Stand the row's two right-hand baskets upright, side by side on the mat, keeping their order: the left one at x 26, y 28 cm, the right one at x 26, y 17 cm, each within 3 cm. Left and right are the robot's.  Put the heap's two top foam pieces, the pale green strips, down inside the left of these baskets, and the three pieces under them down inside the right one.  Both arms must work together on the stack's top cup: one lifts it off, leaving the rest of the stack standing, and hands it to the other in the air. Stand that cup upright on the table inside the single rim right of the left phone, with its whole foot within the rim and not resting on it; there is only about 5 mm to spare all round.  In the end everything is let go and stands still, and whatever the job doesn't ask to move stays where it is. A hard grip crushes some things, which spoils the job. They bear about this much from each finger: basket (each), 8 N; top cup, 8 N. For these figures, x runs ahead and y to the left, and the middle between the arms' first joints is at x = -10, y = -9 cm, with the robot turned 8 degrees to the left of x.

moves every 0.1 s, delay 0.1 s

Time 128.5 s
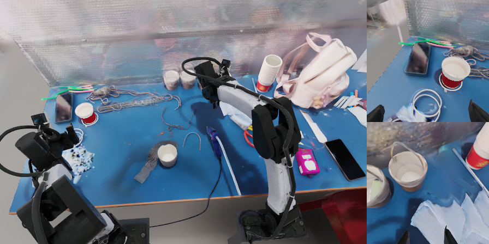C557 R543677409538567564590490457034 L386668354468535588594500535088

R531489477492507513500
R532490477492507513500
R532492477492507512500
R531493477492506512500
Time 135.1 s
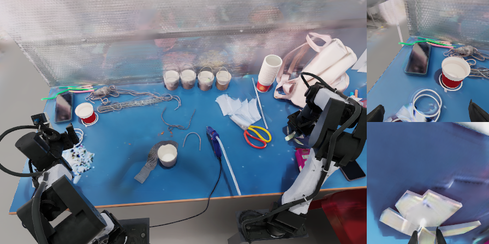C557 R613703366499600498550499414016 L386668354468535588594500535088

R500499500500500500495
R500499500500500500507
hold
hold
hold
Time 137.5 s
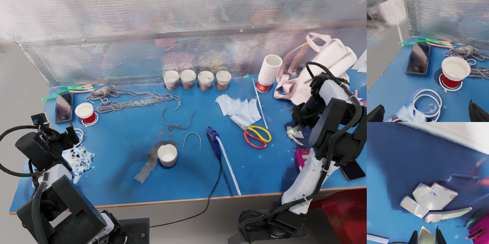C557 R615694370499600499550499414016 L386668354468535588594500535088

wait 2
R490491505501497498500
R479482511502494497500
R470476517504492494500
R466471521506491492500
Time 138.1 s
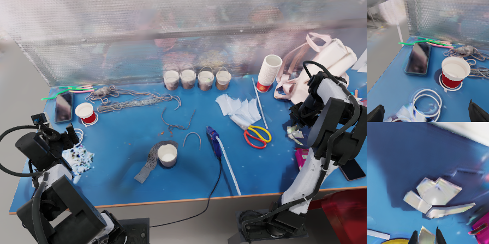C557 R611693371499600498553499415016 L386668354468535588594500535088

R467469520508492489500
R470465521510493488500
R470464520511493487500
R470466521512493486500
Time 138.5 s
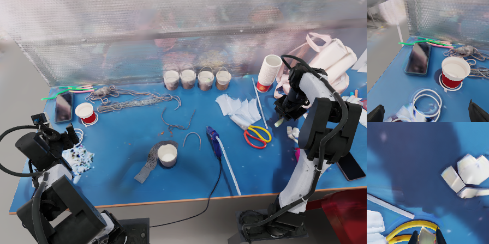C557 R598688377505600501563498422016 L386668354468535588594500535088

R470468522512494486500
R471469523513494486500
R472469523514494486500
R471469523515494486500
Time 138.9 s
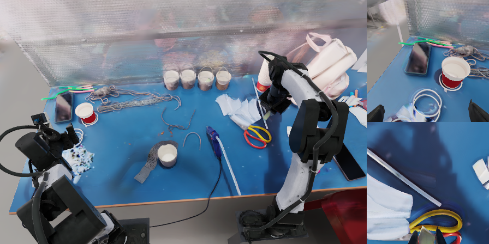C557 R585684383514598510570497429016 L386668354468535588594500535088

R471468523516494486500
R470468523516494486500
R471468522517495486500
R470469523517495486500
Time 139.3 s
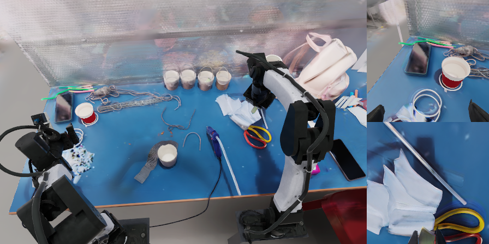C557 R573680390523595523577497436016 L386668354468535588594500535088

R470470523517495487500
R470472523518495487500
R471477523517495487500
R470481521516495486500
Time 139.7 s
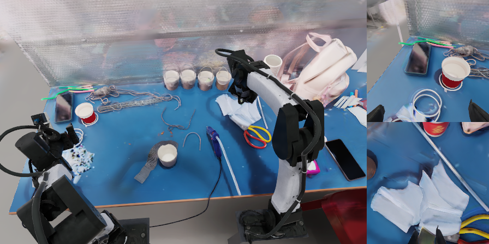C557 R560674398529587541582499443016 L386668354468535588594500535088

R470484521515495486500
R469488521515494486500
R469490521515494486500
R470490520515494485500
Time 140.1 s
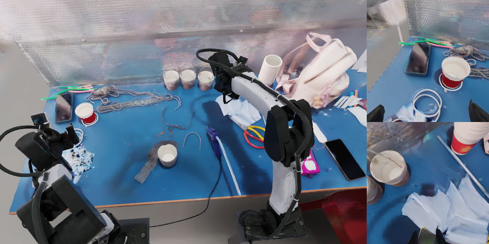C557 R548671405532575558586502450016 L386668354468535588594500535088

R470492518514494485500
R469493517514494485500
R470494516514494485500
R473496514513495486500
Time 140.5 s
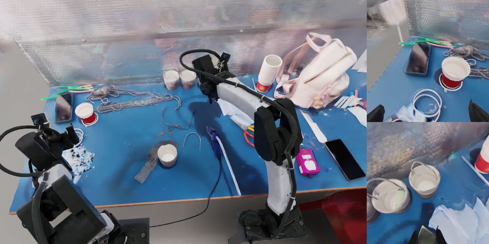C557 R535668413532560573591504458016 L386668354468535588594500535088

R482500508508496487500
R487503504506497487500
R488504504505498489500
R489506502504498490500
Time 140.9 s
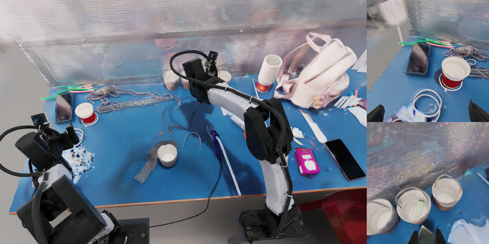C557 R526666418530548583593503464016 L386668354468535588594500535088

R489508500503499491500
R491505500503499492500
R495505498502500493500
R495504497502500493500
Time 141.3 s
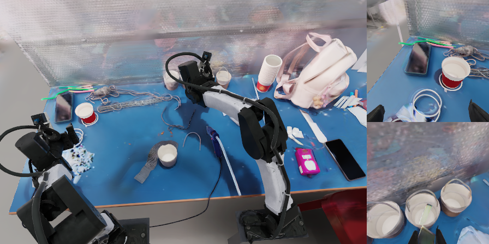C557 R523667420530542586594501467016 L386668354468535588594500535088

R495504498502500494500
R493506498502500494500
R492507498502499494500
R495507497501500494500
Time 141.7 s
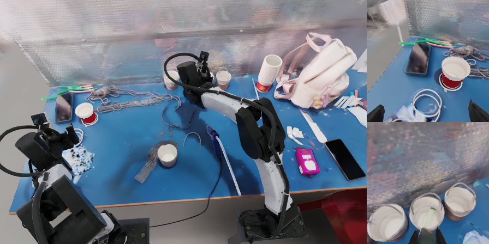C557 R521666421529538588595501468016 L386668354468535588594500535088

R498506495500500495500
R499506495500501495500
R500506495500501496500
R500507494499501496500
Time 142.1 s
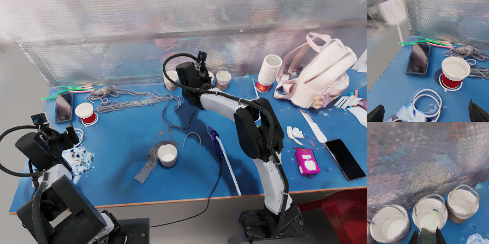C557 R520666422529536588595500469016 L386668354468535588594500535088

R500508494499501496500
R500506495499501497500
R500503497
hold
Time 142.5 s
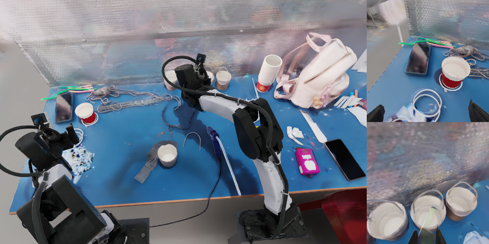C557 R519667421530536588595497469016 L386668354468535588594500535088

hold
hold
hold
hold
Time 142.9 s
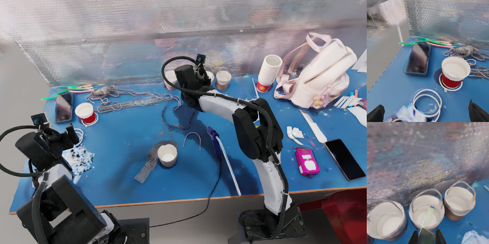C557 R520668420531536588595496468016 L386668354468535588594500535088

R505501511
R511501521
R513501529
R514496533
R513498528502500503500
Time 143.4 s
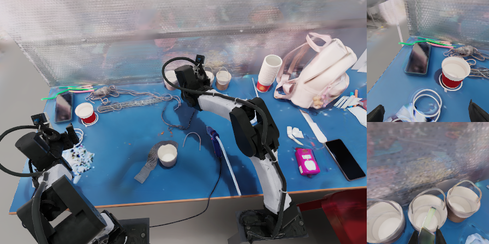C557 R520671424532537587595493468016 L386668354468535588594500535088

R509504521502500503500
R505509516502499502500
R504511515
R506505513
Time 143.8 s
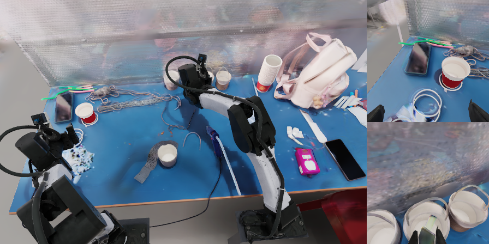C557 R522675429533536587594494467016 L386668354468535588594500535088

R507504513
R507504513
R507507512
R507506512
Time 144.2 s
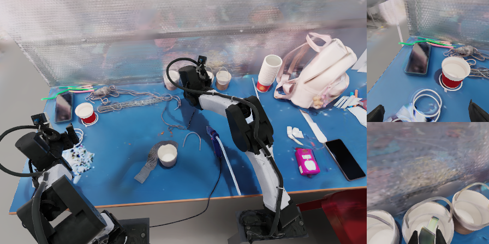C557 R523679431533536588594494467016 L386668354468535588594500535088

R506501512501499503500
R506499512501499503500
R506499512502499503500
R506497512502499503500
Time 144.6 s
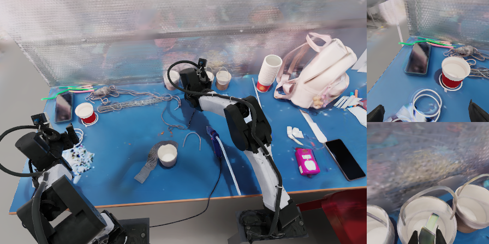C557 R523683431533537587594493468016 L386668354468535588594500535088

R505495511502499503500
R505494510501499503500
R505492509502499503500
R505491509502500503500
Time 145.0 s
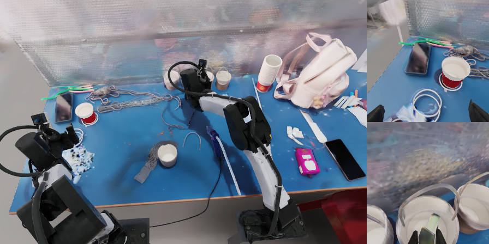C557 R523684432532537587594494468016 L386668354468535588594500535088

R505492509502500503500
R505492509
R505493508
R502496505
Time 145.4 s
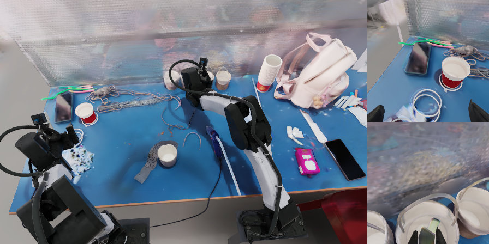C557 R524682434532536588595495468016 L386668354468535588594500535088

R500498502
hold
hold
hold
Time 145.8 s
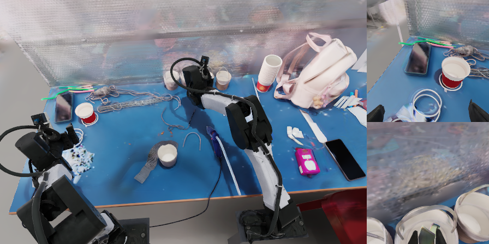C557 R525682435531536588595497468016 L386668354468535588594500535088

hold
R499501499500500500514
R499501499500500500509
R500501500
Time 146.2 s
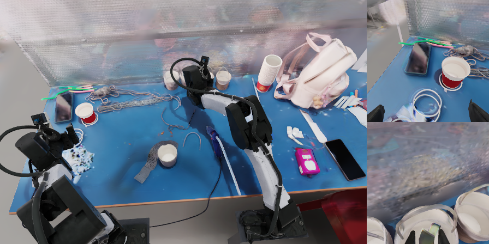C557 R525682435531536588595497468024 L386668354468535588594500535088

R500501500
R499500499
R499500499
hold
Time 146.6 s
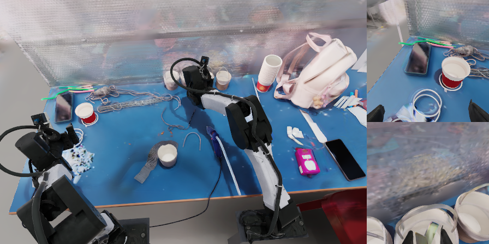C557 R525682435531536588595496468026 L386668354468535588594500535088

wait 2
R497492496
R494484491
R492477483
R489468476
R488463473502500502500
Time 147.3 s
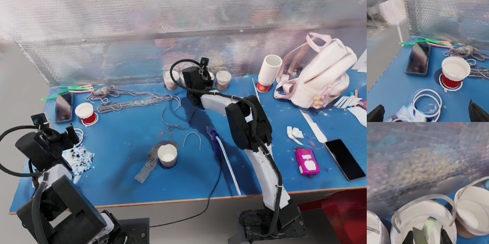C557 R525684432532539586595494468026 L386668354468535588594500535088

R489460476502500502500
R493463481503501503500
R497470484503502503500
R497475485502502502500
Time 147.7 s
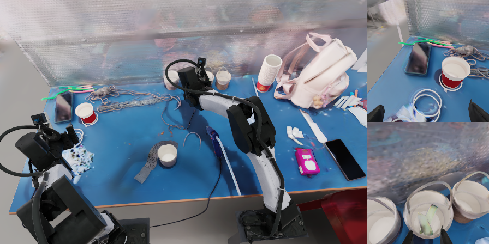C557 R521679427530541586595494470026 L386668354468535588594500535088

R497477487502501502500
R499478491499501503540
R502479495495502505540
R502477500494502508531
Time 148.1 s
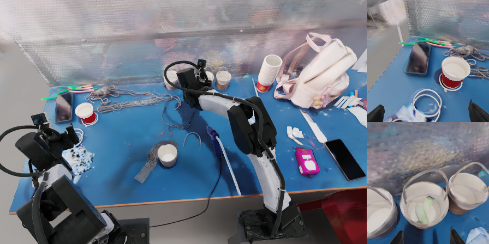C557 R522681423532547582595490469055 L386668354468535588594500535088

R498472506500501510512
R497480505502501508506
R501487503502501505500
R503488503502501503500
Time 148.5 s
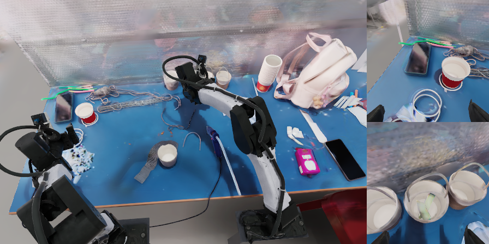C557 R520677423530553580595493469076 L386668354468535588594500535088

R503489502502501503500
R503489502502501502500
R503490502
R501490501
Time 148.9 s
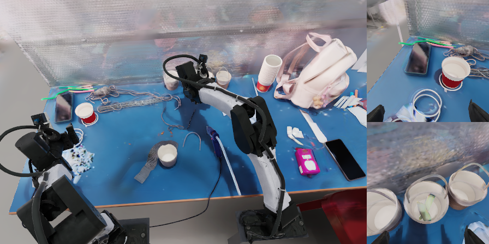C557 R521677424530553580595495468076 L386668354468535588594500535088

R501491500
R500492500
R500492500
R500492500
R500493500
R500493500
R500494500
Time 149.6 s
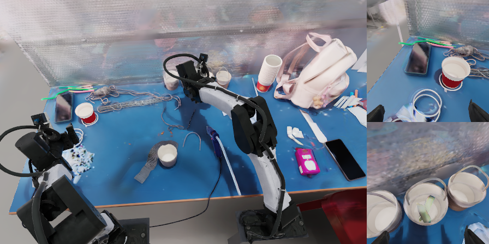C557 R521676424530552580595495468076 L386668354468535588594500535088

R500497500
hold
hold
hold
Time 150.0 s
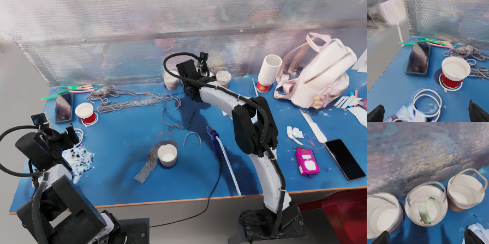C557 R521675424529552580595496468076 L386668354468535588594500535088

R504504507500496500500
R508508514500492500500
R511514519499492499500
R512523519496493496500
R507529520495494496500
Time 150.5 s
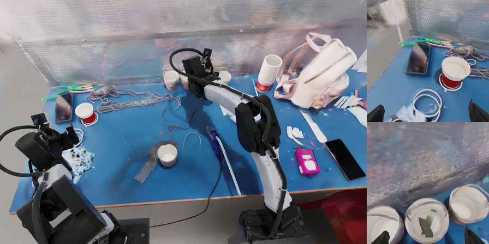C557 R524672429525549583596501471076 L386668354468535588594500535088

R502533523495495497500
R500540522494496497500
R501546518493497496500
R500543510493497496500
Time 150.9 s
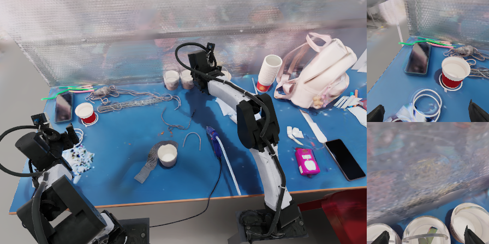C557 R526672437522548585596502473076 L386668354468535588594500535088

R498537504494497496500
R497533501494498496500
R497531501495498497500
R498531501495498497495
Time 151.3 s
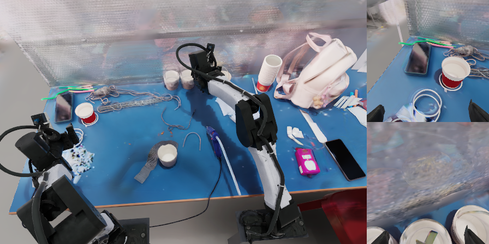C557 R527674438522549584597501474076 L386668354468535588594500535088

R498533500494498497495
R498529500495499497495
R499519500497499498495
R499507500499500499495
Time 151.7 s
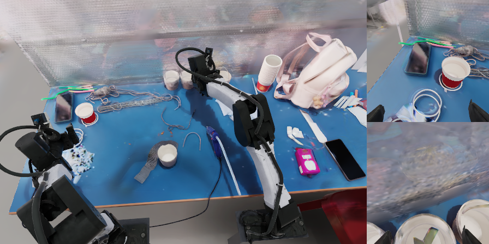C557 R526682438522552582597497475070 L386668354468535588594500535088

R499499500500500500495
R499497500501500500495
R499497500501500500495
R499498500
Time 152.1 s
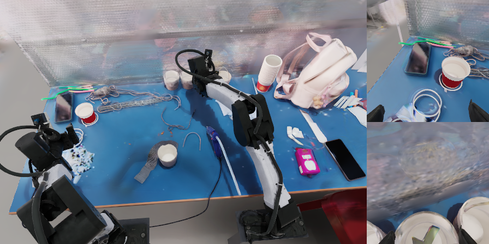C557 R526683438522553582597497476064 L386668354468535588594500535088

hold
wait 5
R499492498
R497485497
R497476494
